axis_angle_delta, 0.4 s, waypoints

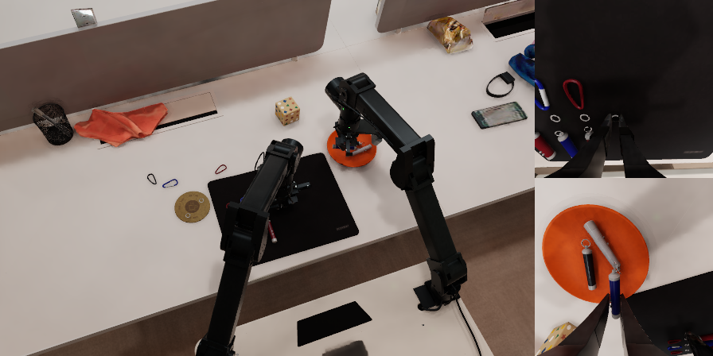R 471 -225 54, -2 0 -100, -92 39 2, 12. L 360 14 19, -1 1 -100, -4 -100 -1, 12. Camera -238 265 1246, 49 -17 -86, -33 -94 0

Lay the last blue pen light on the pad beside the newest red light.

right position: 0.1 0.1 0.2; rotation: 0.57 -0.57 -0.59 0.4; gripper: 0.0
left position: 0.0 0.0 0.5; rotation: 0.01 -0.95 0.31 0.1; gripper: 2.2
